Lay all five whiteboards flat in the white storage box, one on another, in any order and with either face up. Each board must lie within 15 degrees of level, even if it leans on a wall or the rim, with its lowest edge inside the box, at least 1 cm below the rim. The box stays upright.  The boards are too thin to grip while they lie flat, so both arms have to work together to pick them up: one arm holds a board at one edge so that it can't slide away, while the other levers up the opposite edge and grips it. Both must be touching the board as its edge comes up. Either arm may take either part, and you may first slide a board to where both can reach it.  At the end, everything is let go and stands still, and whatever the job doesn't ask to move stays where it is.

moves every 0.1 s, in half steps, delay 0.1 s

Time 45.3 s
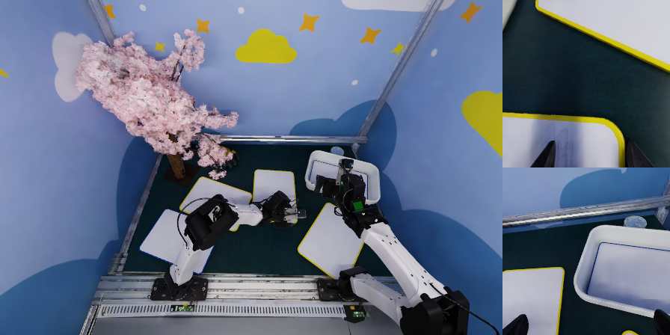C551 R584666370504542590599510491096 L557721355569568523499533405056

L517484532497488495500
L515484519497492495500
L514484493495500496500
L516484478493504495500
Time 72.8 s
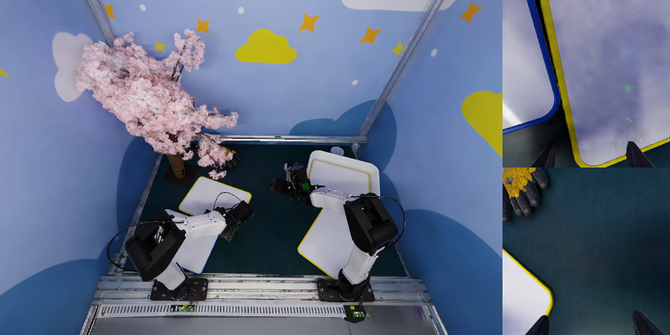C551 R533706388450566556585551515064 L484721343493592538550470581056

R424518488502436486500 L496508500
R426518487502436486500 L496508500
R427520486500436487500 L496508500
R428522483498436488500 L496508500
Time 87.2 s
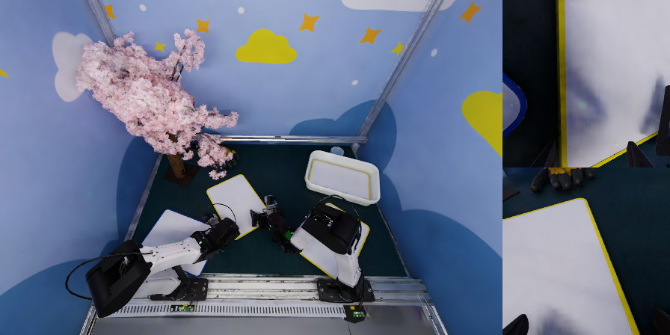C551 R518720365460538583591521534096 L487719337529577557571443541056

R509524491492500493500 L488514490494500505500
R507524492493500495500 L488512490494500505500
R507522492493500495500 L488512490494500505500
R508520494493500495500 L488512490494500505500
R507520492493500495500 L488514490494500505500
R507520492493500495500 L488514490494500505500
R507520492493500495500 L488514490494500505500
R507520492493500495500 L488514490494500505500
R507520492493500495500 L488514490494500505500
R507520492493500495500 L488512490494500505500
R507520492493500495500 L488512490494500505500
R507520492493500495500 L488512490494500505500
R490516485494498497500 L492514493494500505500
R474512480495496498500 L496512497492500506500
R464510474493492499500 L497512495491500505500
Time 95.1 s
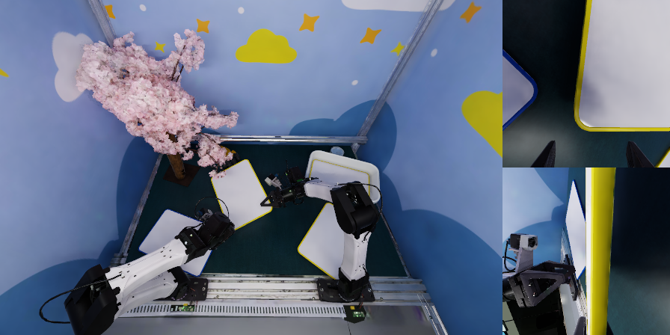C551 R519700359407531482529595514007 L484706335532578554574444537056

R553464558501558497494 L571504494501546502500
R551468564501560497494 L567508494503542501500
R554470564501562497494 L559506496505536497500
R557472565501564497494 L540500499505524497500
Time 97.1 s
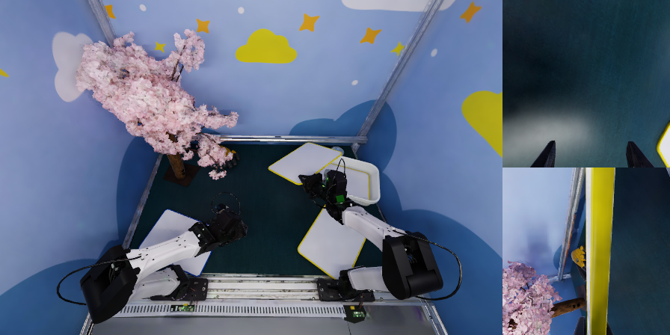C551 R562681384461539583520592467007 L497708334544579544582445516056

R593452557512578501494
R593450557513578500494
R596458554512578501494
R598472550509580500494
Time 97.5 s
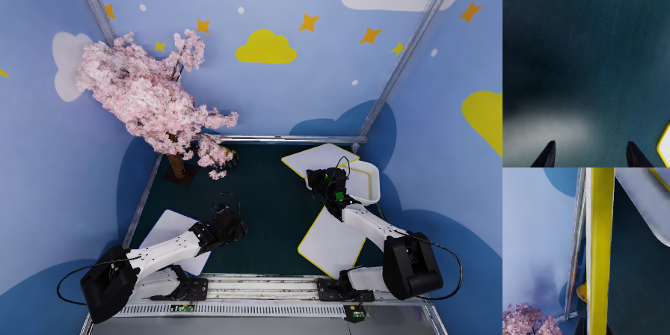C551 R571675390485537592512593464007 L497708334544579544582445516056

R597484548506580499494
R597494544506580499494
R598496541506580499494
R595504534508576498494
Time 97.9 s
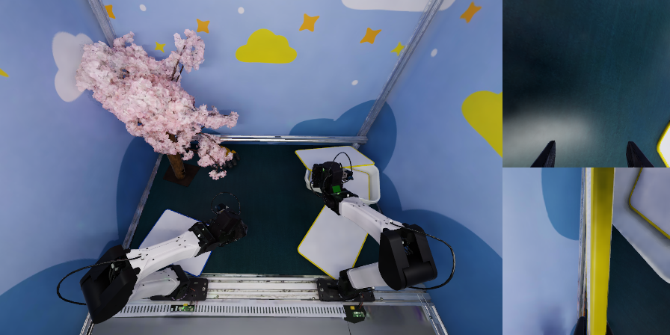C551 R580675395507538592503592462007 L497708334544579544582445516056

R587508529507570496494
R578512520507564496494
R566508515507552496494
R555508510509544495494
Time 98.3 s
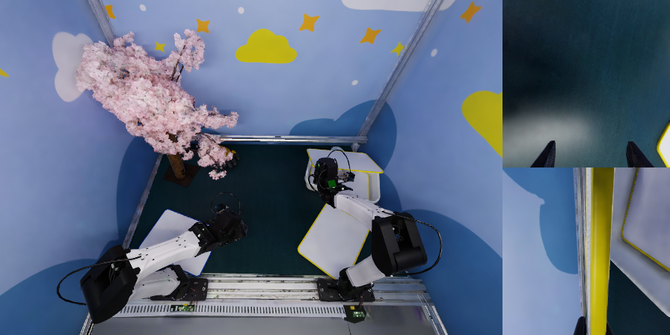C551 R588678400529539587494592461007 L497708334544579544582445516056

R546508505509538495494
R544510506509534495494
R539510506512532496494
R538508507512530496494
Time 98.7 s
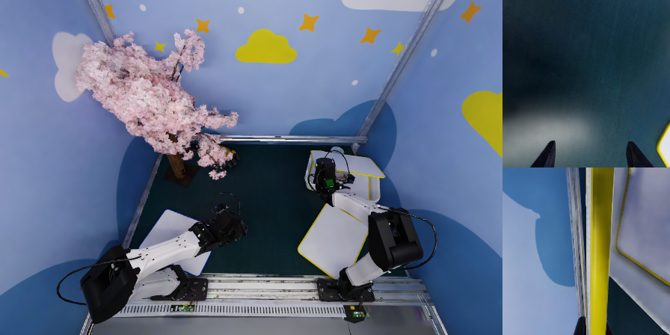C551 R590681400534540585492591460007 L497708334544579544582445516056

R538510507511530494494
R538512503509528495494
R537510501509528495494
R536504499509526495494
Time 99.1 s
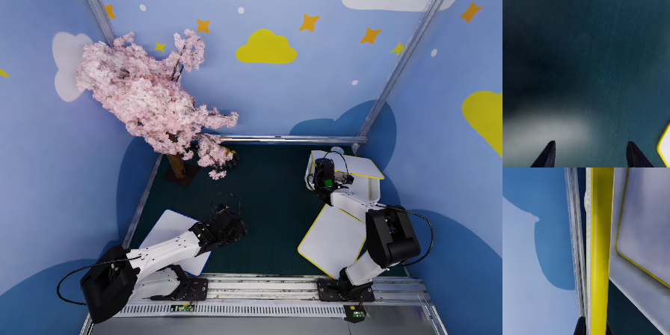C551 R591682401535539585491592461007 L497708334544579544582445516056

R536504499508526494494
R536506499508526494494
R535506498508526494494
R532506497505524493494
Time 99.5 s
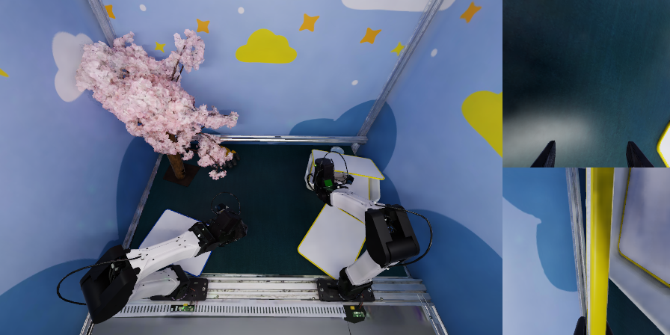C551 R591682401537538585490592463007 L497708334544579544582445516056

R529500494503520494494
R523496492503516494494
R519496493502512495494
R512500494500508496494
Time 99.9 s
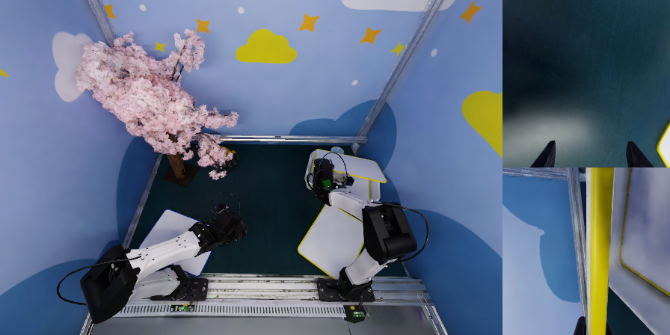C551 R594682401544535583489594467007 L497708334544579544582445516056

R506504495
R501506497
R499506498
R497506499
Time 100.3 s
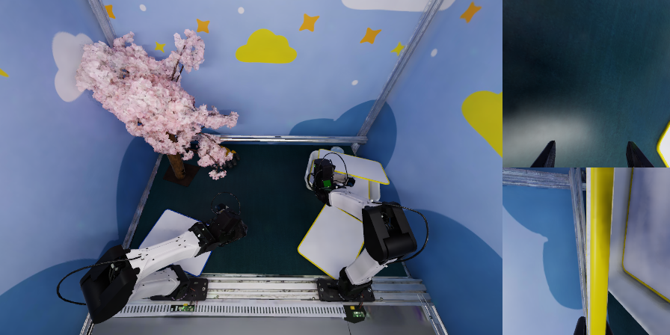C551 R596682401547534582489594467007 L497708334544579544582445516056

R497504499
R496504500
R496502502
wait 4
R489518506
R482538509
R482564509
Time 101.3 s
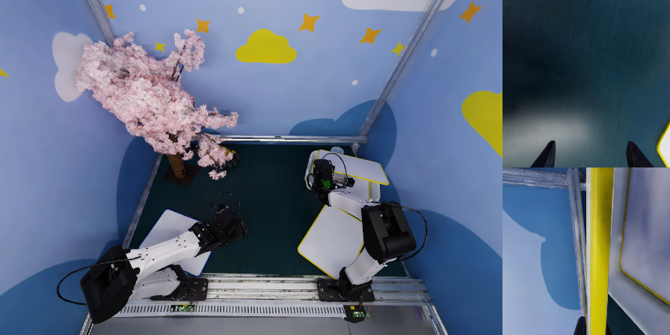C551 R595684401547535581490593466007 L497708334544579544582445516056

R488576504
R498550501505504502494
R502538504510504502494
R502528508513504504494
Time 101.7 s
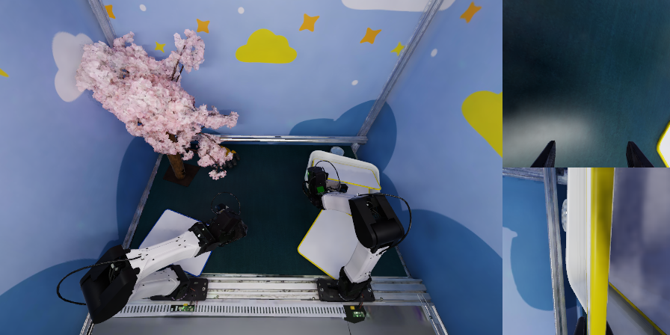C551 R593698401546539580491591460007 L497708334544579544582445516056

R503530505513504504494
R504532503510504502494
R504508503501504506516
R504500503488504511516
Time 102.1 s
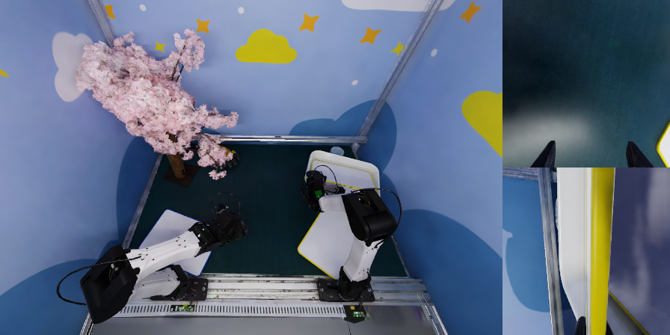C551 R593703402546536581490593464009 L497708334544579544582445516056

R504496500471504518529
R503498496458502524517
R499498485452500529521
R497502472448500530513
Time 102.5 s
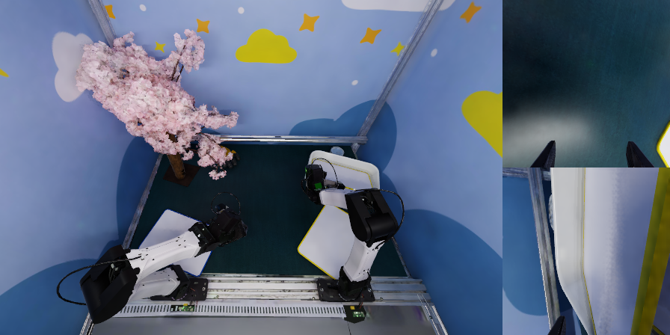C551 R592701405543549575483587453043 L497708334544579544582445516056

R493500461459500521513
R488496452471498513506
R488490447481498507509
R489478454488500504506
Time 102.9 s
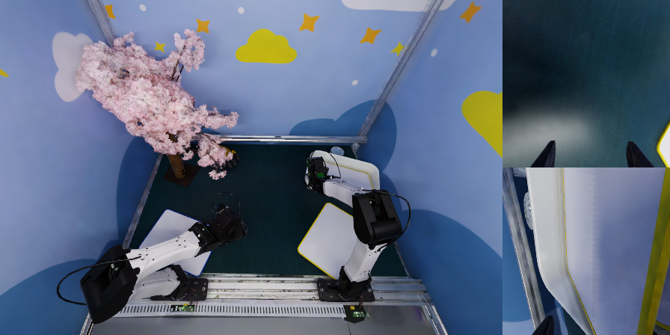C551 R592700401539563567478577440058 L497708334544579544582445516056

R483470455492498502510
R482468453491498500507
R483458446492498497500
R486448442493498495500
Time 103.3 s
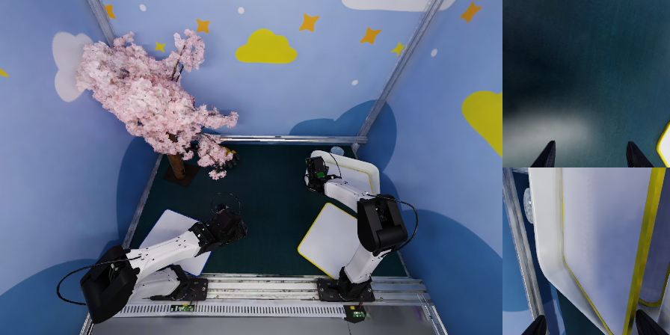C551 R588696397537564567480576438068 L497708334544579544582445516056

R487434441492498493500
R491426444489500492500
R500446457490502494500
R507466469492504497500
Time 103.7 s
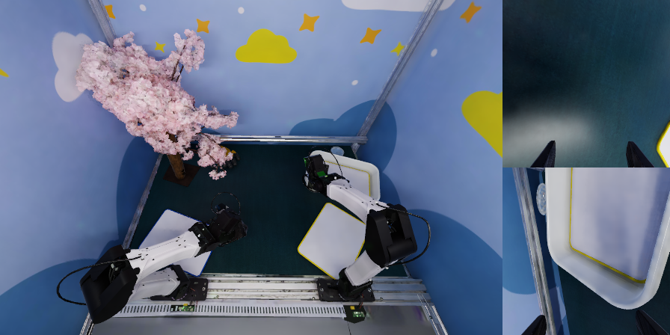C551 R584684392536564568484576437068 L497708334544579544582445516056

R513492473492506497500
R511500478492506497500
R510496484496504500500
R508494485
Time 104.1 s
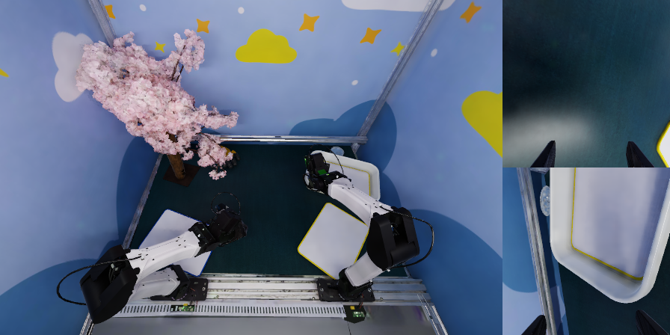C551 R584684390537565566485574435068 L497708334544579544582445516056

R505492488
R505492493
R504494498
R503496501
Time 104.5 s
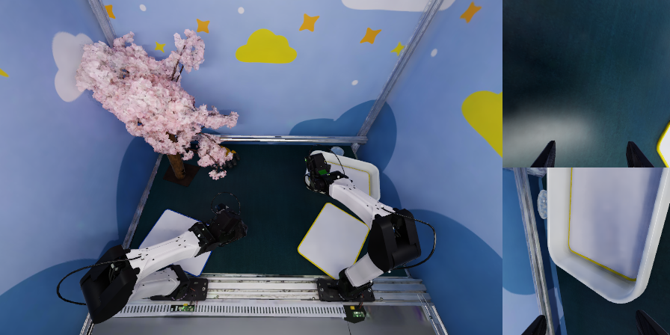C551 R585684388538566565484574434068 L497708334544579544582445516056

hold
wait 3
R505520493498498496495
R510540486495494496495
R524556465486486491488
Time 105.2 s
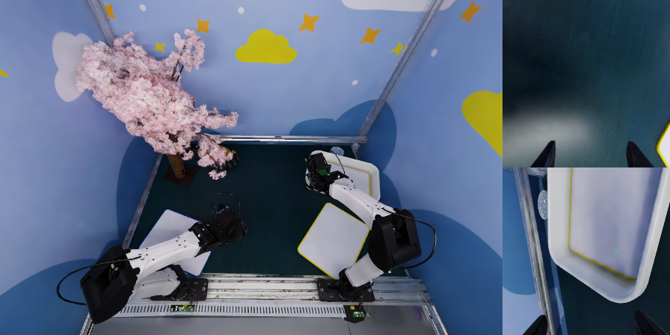C551 R585684388538566565484574435065 L497708334544579544582445516056

R536566447480478488490
R536558447480474488495
R533550447477466487490
R530550446476462488490
